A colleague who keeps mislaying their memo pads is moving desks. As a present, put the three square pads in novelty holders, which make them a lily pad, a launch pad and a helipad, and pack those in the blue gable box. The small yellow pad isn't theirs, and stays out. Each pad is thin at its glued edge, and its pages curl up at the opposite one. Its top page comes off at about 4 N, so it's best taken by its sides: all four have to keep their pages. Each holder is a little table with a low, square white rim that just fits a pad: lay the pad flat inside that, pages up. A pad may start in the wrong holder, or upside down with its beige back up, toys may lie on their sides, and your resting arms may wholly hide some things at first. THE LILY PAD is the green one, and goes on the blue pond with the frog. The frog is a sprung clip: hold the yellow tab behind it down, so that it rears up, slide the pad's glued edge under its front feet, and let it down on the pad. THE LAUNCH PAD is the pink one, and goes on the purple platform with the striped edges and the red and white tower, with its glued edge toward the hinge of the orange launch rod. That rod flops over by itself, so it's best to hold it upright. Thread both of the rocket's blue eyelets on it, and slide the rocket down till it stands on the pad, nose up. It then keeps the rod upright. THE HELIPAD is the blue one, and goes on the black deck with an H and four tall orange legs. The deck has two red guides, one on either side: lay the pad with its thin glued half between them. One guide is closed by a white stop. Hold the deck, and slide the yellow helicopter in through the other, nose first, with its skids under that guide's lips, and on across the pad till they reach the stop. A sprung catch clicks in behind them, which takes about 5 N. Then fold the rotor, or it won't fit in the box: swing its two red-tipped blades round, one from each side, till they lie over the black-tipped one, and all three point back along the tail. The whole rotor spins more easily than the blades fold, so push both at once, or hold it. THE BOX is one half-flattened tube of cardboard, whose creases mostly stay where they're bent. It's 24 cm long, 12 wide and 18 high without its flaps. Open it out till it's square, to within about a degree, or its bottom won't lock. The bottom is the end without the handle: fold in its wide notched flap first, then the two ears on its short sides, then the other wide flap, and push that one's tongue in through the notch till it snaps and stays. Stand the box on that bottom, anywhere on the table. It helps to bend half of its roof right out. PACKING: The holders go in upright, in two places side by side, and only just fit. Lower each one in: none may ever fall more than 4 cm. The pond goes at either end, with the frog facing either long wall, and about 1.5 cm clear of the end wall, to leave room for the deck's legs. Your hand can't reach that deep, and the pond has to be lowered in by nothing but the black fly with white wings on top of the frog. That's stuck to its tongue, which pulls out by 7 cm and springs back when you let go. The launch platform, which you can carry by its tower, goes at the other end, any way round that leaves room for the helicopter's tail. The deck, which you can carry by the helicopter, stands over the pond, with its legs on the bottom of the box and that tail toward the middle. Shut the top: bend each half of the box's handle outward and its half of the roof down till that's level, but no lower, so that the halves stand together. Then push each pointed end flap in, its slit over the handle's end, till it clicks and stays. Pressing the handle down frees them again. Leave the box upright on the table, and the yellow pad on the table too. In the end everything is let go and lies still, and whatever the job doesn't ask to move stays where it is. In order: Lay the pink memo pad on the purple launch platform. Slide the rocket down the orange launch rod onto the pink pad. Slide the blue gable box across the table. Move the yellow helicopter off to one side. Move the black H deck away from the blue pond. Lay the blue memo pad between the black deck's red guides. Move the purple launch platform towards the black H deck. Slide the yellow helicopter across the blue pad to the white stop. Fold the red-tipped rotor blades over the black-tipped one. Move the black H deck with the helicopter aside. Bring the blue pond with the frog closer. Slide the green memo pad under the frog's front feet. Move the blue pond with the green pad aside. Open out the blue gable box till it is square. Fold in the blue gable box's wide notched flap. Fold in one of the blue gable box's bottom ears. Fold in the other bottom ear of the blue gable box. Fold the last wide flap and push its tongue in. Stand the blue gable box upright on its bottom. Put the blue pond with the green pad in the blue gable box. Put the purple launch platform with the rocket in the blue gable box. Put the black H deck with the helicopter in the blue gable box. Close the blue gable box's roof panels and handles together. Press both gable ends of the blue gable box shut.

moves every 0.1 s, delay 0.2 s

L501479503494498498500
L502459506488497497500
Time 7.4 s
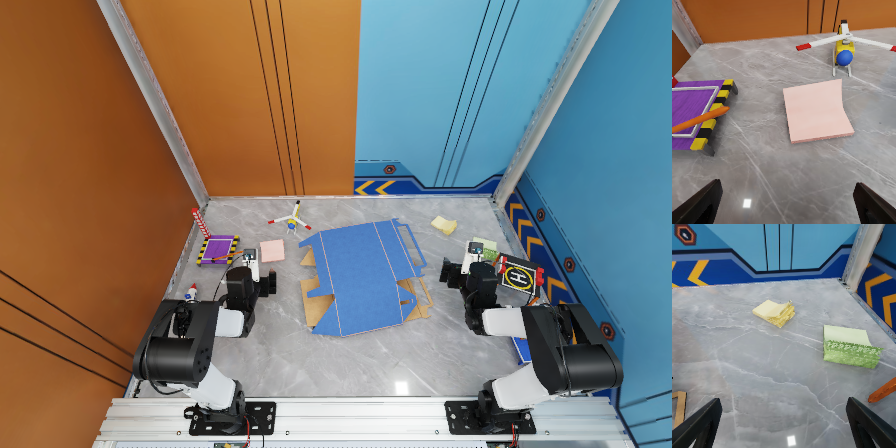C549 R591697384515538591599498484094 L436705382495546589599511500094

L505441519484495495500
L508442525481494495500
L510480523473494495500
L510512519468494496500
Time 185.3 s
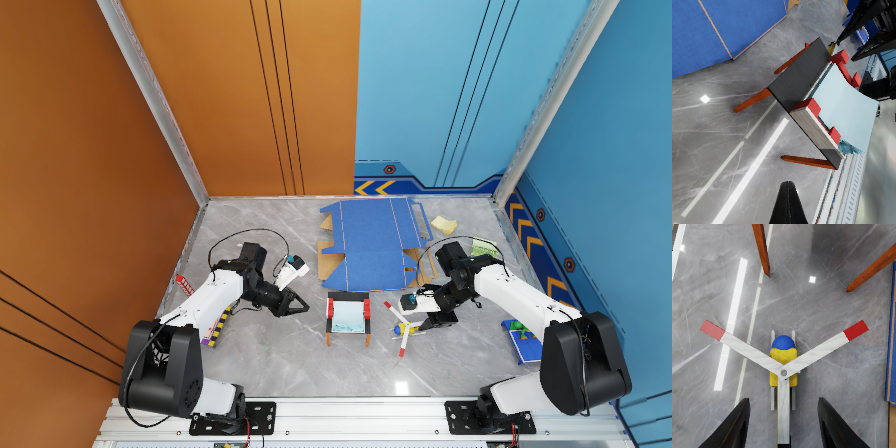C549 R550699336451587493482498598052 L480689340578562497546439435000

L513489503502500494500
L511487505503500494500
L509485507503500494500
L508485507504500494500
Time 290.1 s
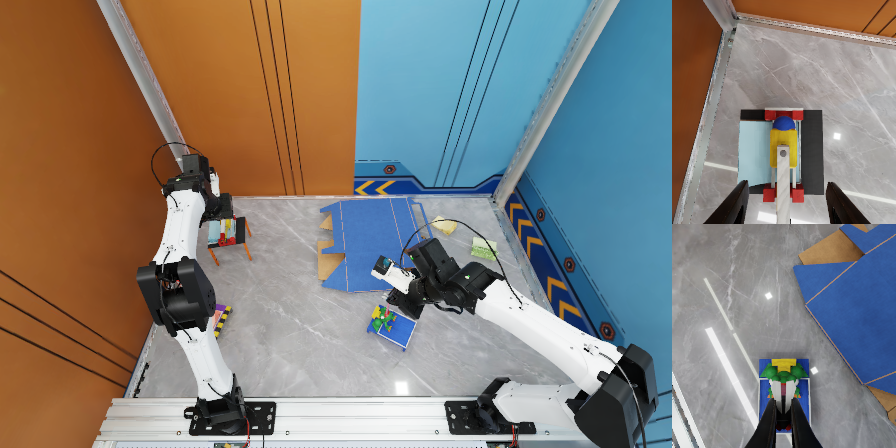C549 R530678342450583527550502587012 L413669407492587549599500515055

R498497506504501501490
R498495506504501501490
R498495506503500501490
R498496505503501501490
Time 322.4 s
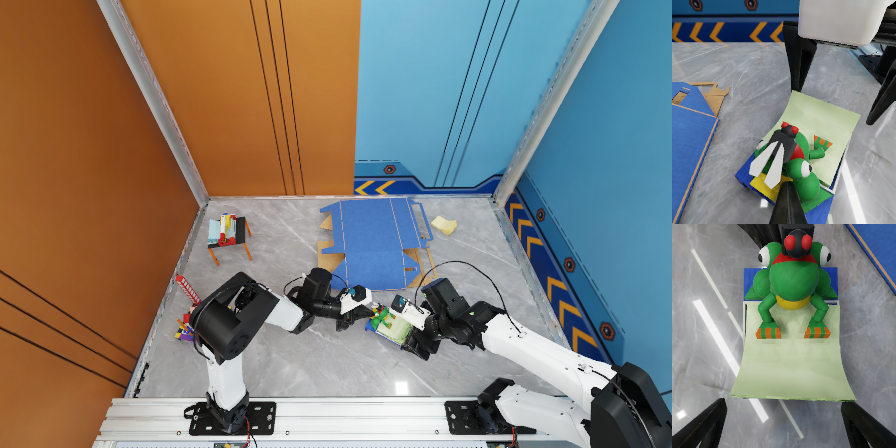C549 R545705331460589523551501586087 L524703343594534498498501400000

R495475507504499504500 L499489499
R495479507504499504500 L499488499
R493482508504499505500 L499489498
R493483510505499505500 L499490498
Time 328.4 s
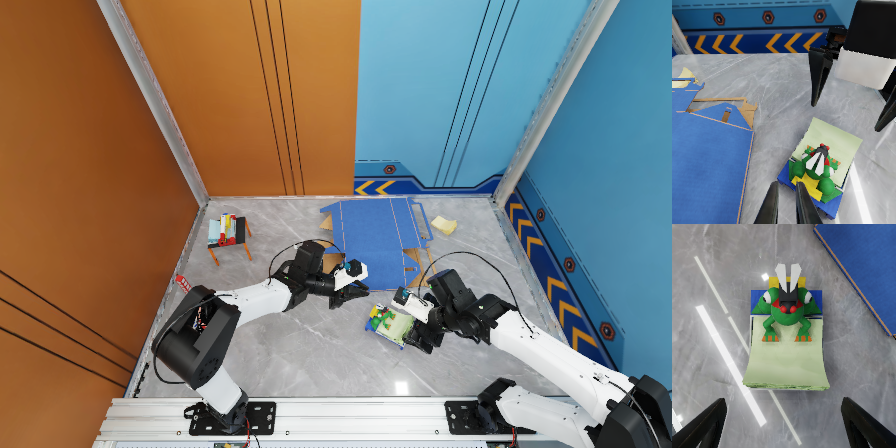C549 R545697332457587525550500587087 L519684353592540504502505400017

L473523521492501519511
L472525527493501519506
L471521529494501517510
L472518528495501516510
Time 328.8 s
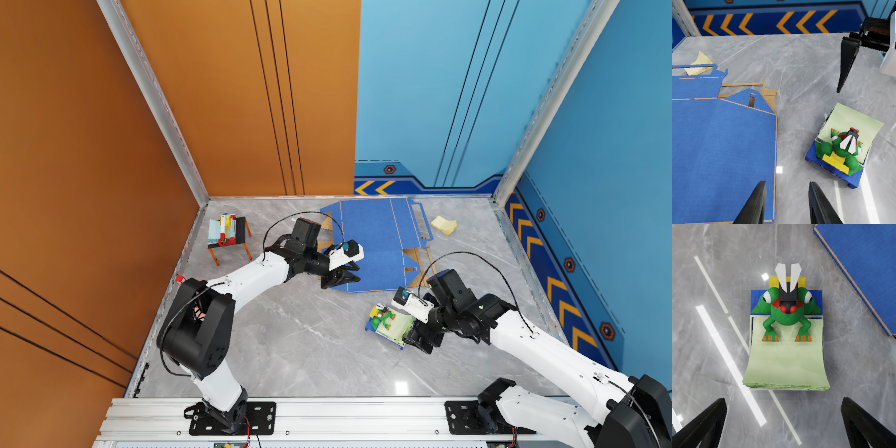C549 R545697332457587525550500587087 L513681363585553504502505400031

L473518527495501515506
R496497502501500501495 L472519527495501515510
R492493505502500502495 L472520527495501515510
R489490507502500503495 L472520527495501515506
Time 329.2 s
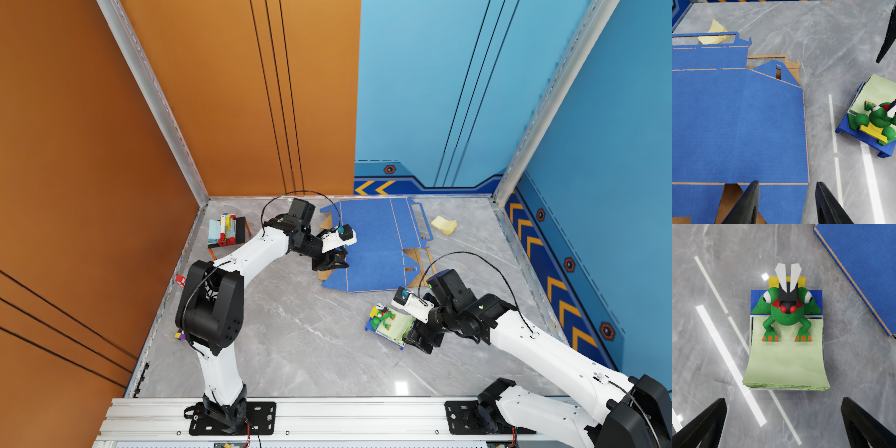C549 R545697332457587525550500587086 L505683376577564506503505400043

R488488508502501504495 L473522527494501516500
R487488507502501504495 L473523527494501517500
R486489506501501504495 L473525525493500517500
R484489507501501505495 L475530518493500518500
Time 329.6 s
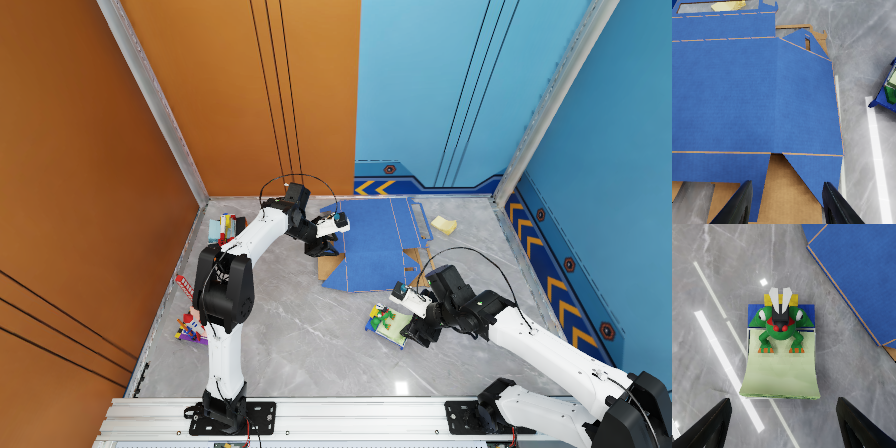C549 R542694335456585527550499586079 L498685389568573507504506400050

R483489509502501505495 L477534511492499519500
R482492509502501504495 L482533504492499517500
R481495509501501504495 L486529500493500514500
R483499509501501503495 L490521496494500510500
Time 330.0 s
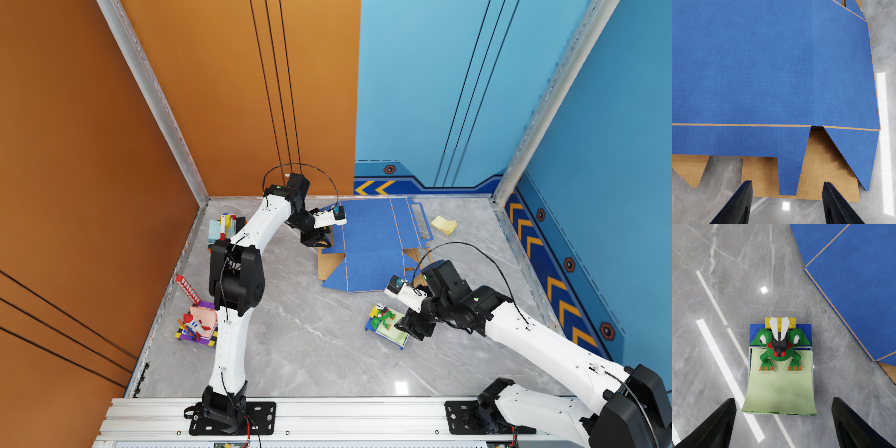C549 R538691338452583529550499586072 L492691399555583507505506400050

R485502509501501502495 L493515494495500506500
R486504508501501502495 L496512494495501503500
R487504508501501501495 L497511495495501502500
R490502506501502501495 L498510494495501502500
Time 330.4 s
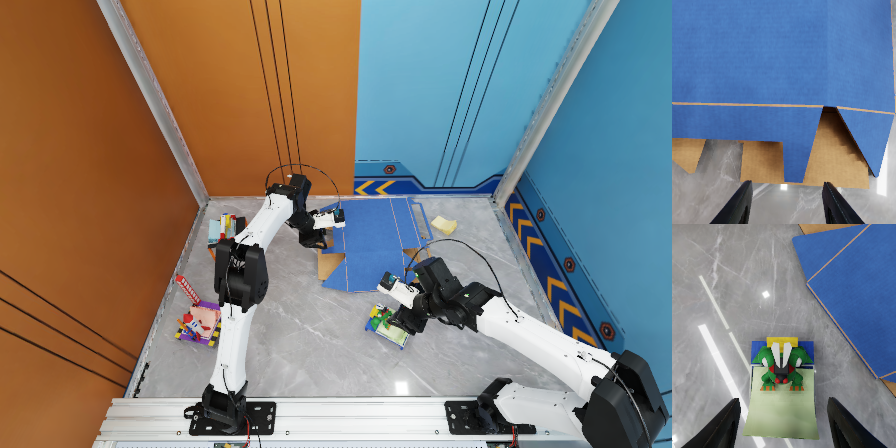C549 R533691340451582529550500587065 L489694400548588507505504400050

R492502506502502501495 L499511495496501501500
R493502506502502501495 L499512494495501501500
R494504505502502500495 L499512494495501501500
R496507504501502499495 L499512494495501501500
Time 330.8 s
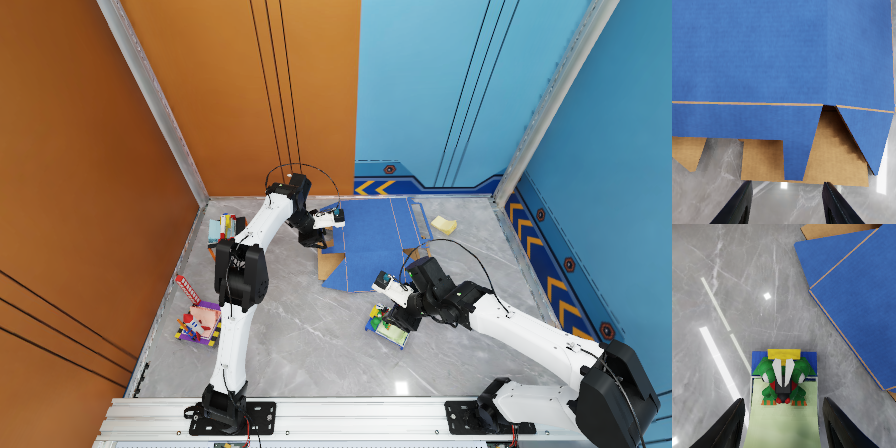C549 R530692341449581528550501587058 L489694400547588506505504400050

R497508503501502499495 L499512494495501501500
R499507502501502499495 L499512494495501501500
R500506500500501499495 L500510495496501501500
R501506499 L500506497
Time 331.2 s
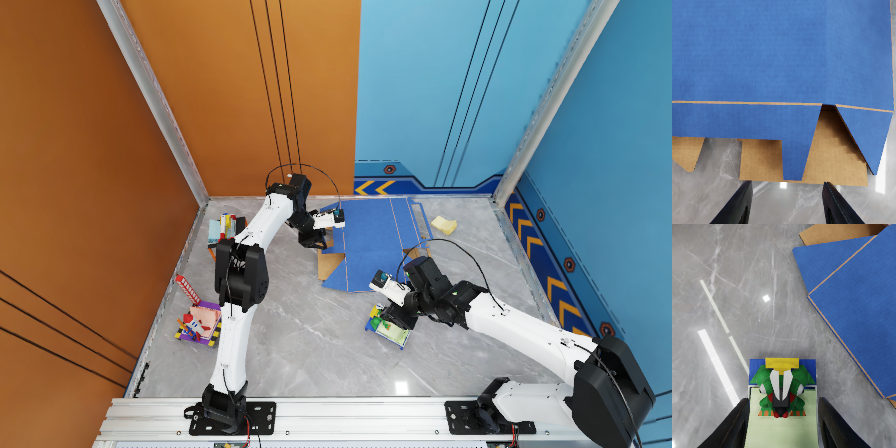C549 R529693343449581529550500587052 L489695400547588505505503400050

R501507498
R501507498
R501506498
R501506498
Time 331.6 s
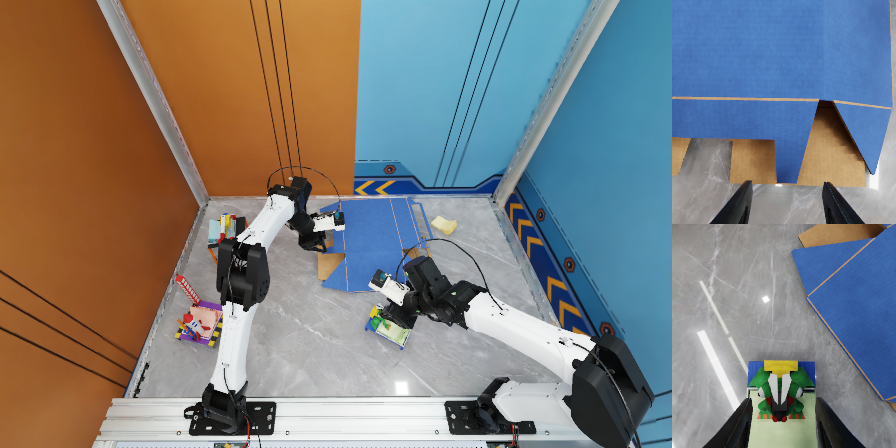C549 R529693343449581530550500587048 L489697399546589503505501400050

R502506498
R501506498
R502506498
R502506498
R501506498
R501506498
R502506498
R501506498
R501506498
R501506498
R502506498
R502506498
R502506498
R502506498
R502506498
R502506498
R502506498
R502506498
R502505498
R502504498
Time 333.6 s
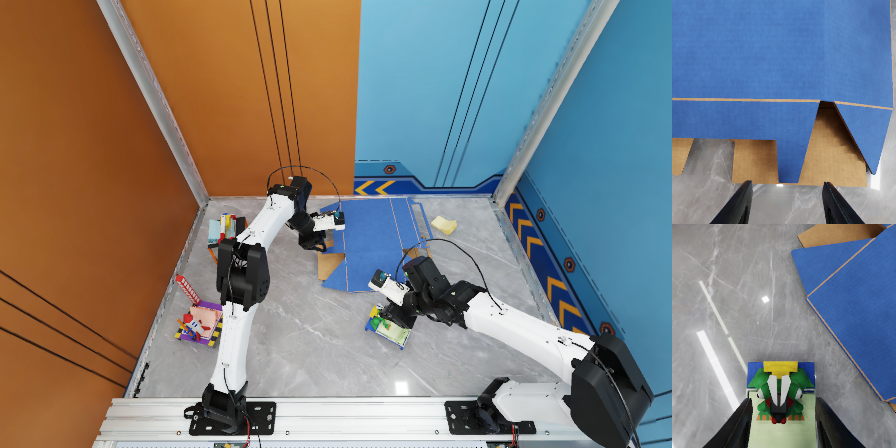C549 R529693343449581530550500586048 L489697399546589503504501400050

R501502499
R501502499
R500502497500501500491
R499502496500501500491
R500502496500501500482
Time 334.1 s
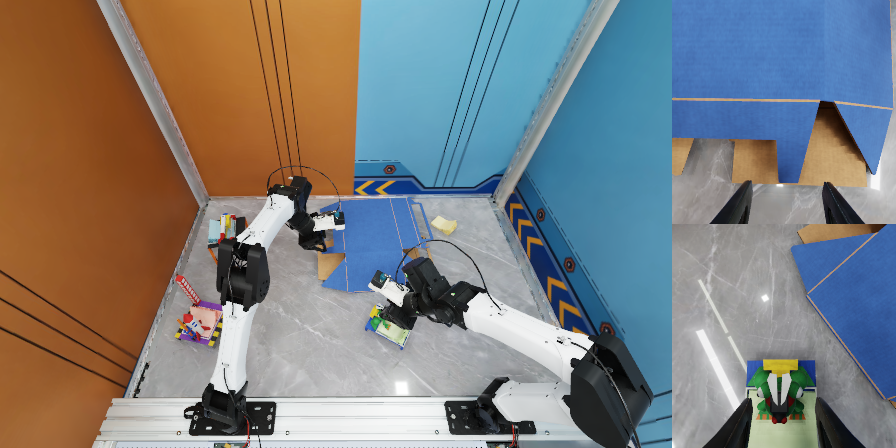C549 R529694343450581530551500586046 L489697399546589503504501400050

R500500498500501500482
R501498500501501500482
R501498500501500500484
R501498500501500500486
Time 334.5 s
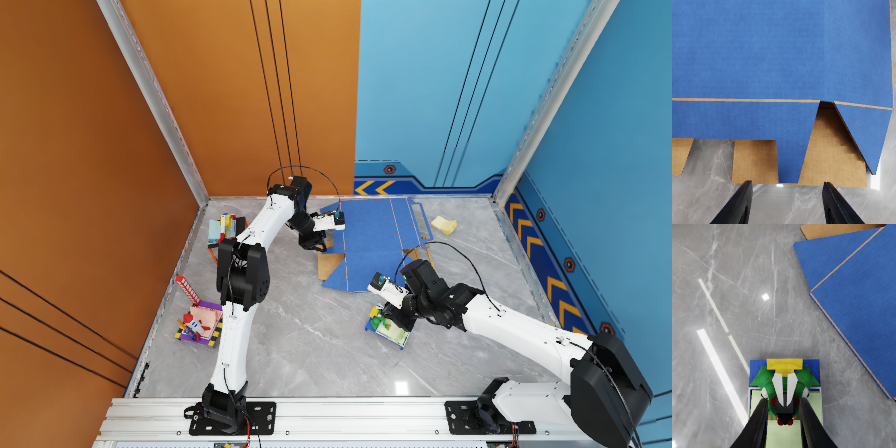C549 R528695342450582530551500586022 L489697399547588503504501400050

R501498500500500500490
R501498500500500500490
R501498499500500500495
R501498500501500500495
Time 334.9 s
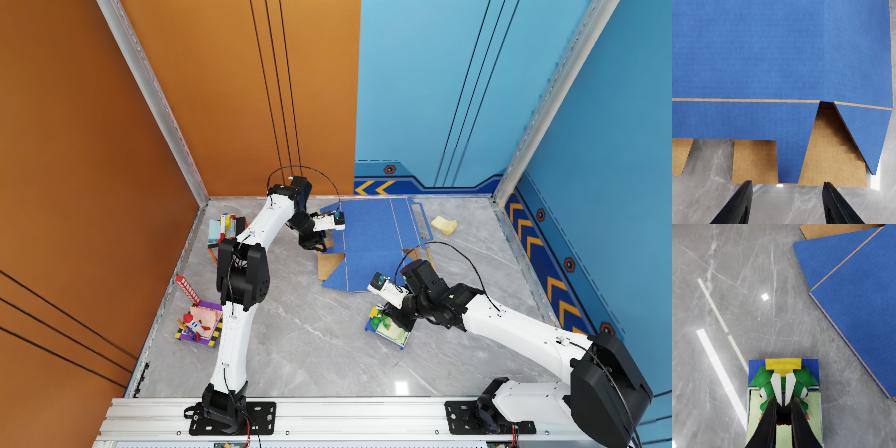C549 R528695342450582530551500586012 L489697399547588503504501400050

R501498500500500500495
R501498500
R501498500
R501498499
R501498500
R501498500
R501498500
R500498499
R500498499
R500498499
R501498500
R501498500
R501498500
R499485500
R498473500
R497461502
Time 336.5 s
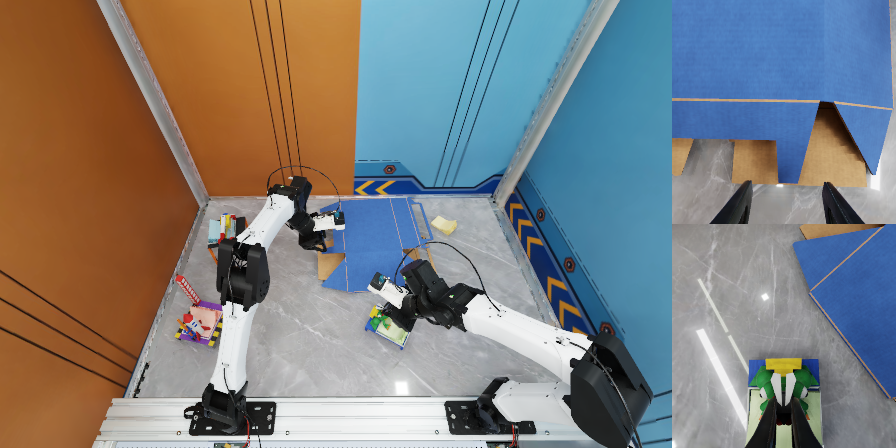C549 R528695342450582530551500586012 L489697399547588503504501400050

R497456502
R498458499
R499460497
R502463496
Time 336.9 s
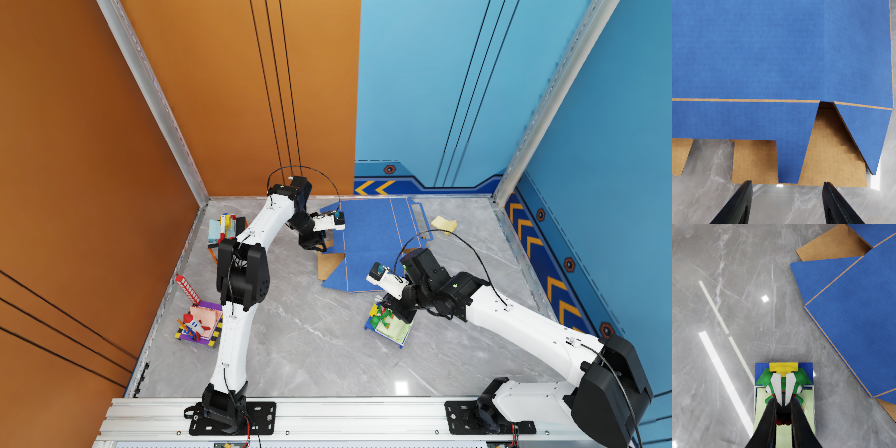C549 R527685344450581530551500586012 L489697399547588503504501400050

R504466496
R517473497499505499490
R529478499499509499490
R541485500500512500490
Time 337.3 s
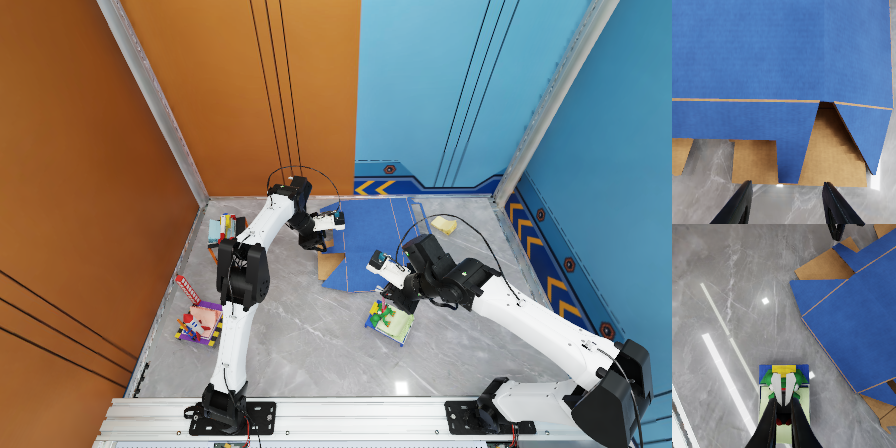C549 R526673344450581530551499586012 L489697399547588503504501400050

R547488502501515500490
R536492501501511501490
R535500499500511500490
R538504500498511499490
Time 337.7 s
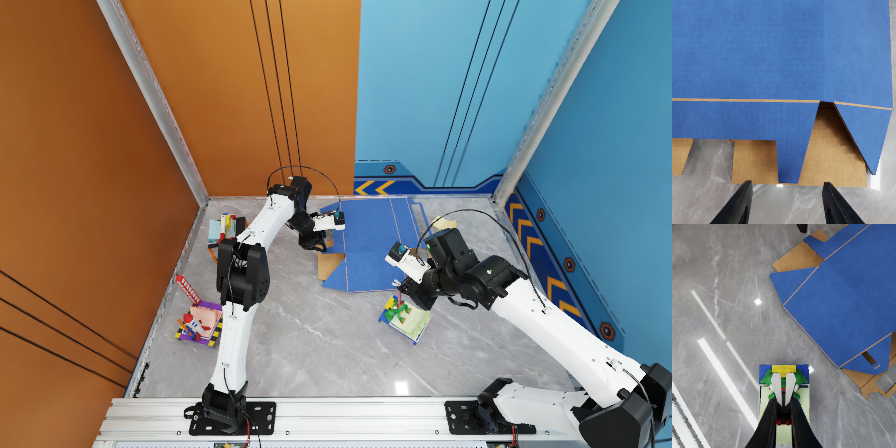C549 R538668345454581537561499579012 L489697399547588503504501400050

R532504500499509499490
R533500500500509500490
R534500499500509500490
R529501498500507500490
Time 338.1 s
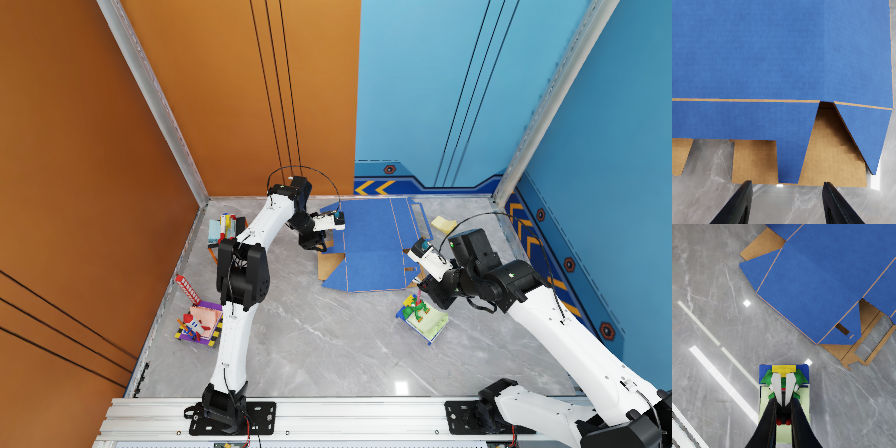C549 R550669346460582542572499570012 L489697399547588503504501400050

R532501499500508500490
R533501499500508501490
R527501498500506501490
R530501498500507501490
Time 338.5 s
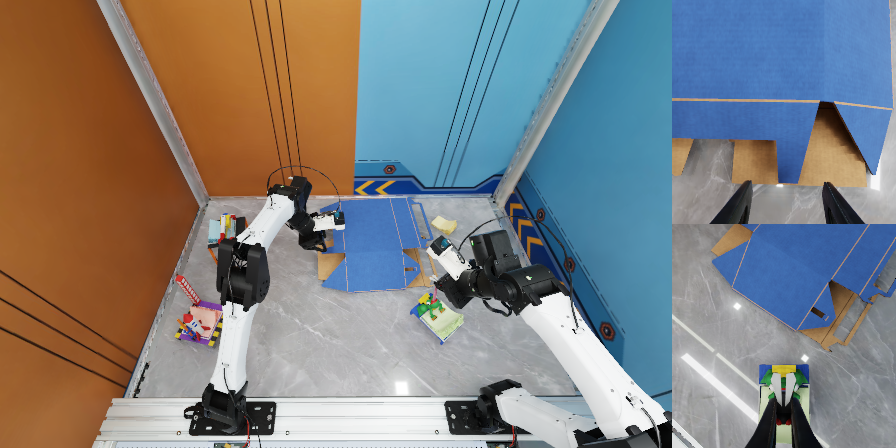C549 R561669347466582547580499560012 L489697399547588503504501400050

R532501498500508501490
R526501498500506501490
R529501499500507501490
R530501499500507501490
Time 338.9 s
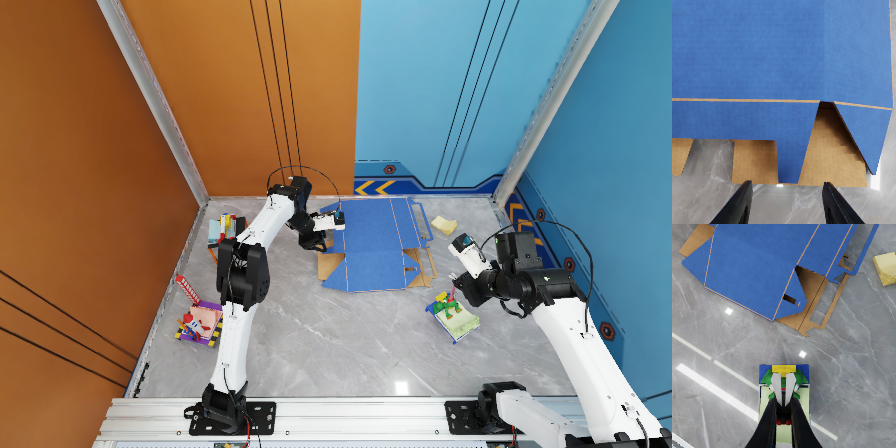C549 R573669349472582551587499549012 L489697399547588503504501400050

R524500499500505501490
R528500500500506501490
R530500501500507501490
R525499502501506502490
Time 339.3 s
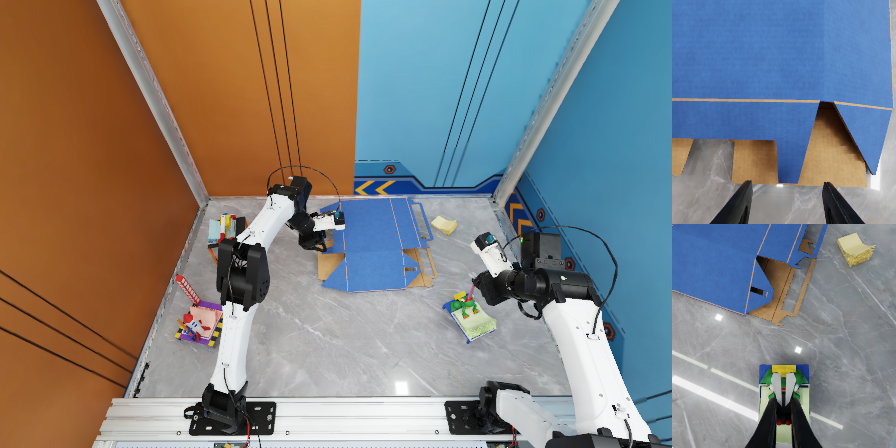C549 R584669349479582553592499539012 L489697399547588503504501400050

R528497503502507501490
R530495504502507501490
R525495505502505501490
R529494506502506500490
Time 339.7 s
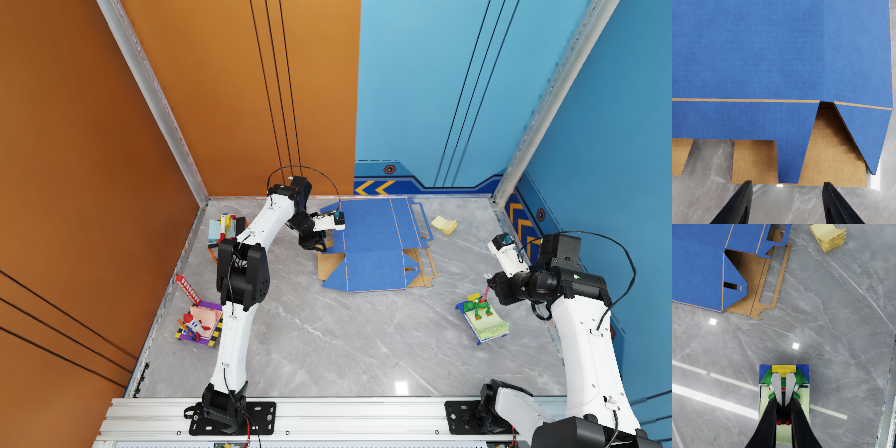C549 R594670349485583554596500528012 L489697399547588503504501400050

R531492506503507500490
R526491506504506500490
R531491507504507500490
R533491509504508500490
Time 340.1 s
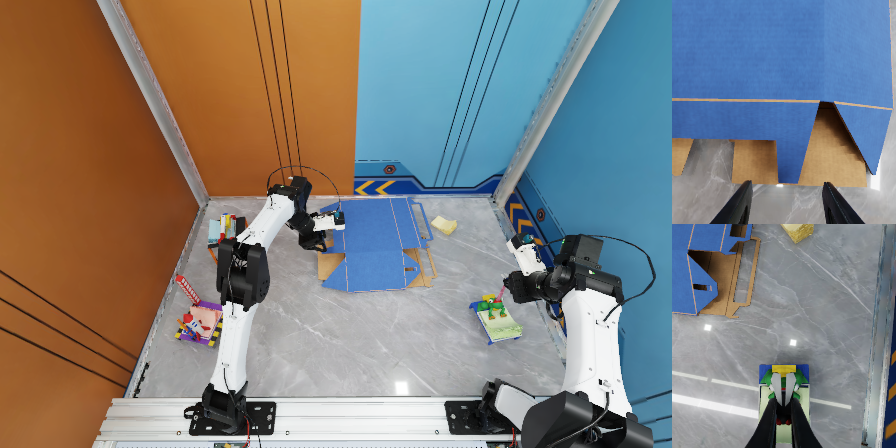C549 R605671349491583554599500516012 L489697399547588503504501400050

R528491509505506500490
R530494509505507499490
R527495509505506499490
R522495509504504499490
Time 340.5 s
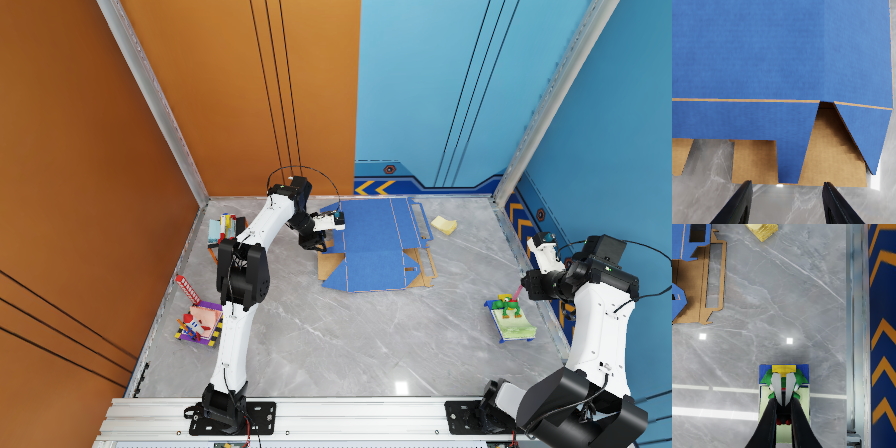C549 R615671350496584555600501505012 L489697399547588503504501400050

R515499509504502499490
R509502508505500498490
R506506506505500498490
R503511504503500499490
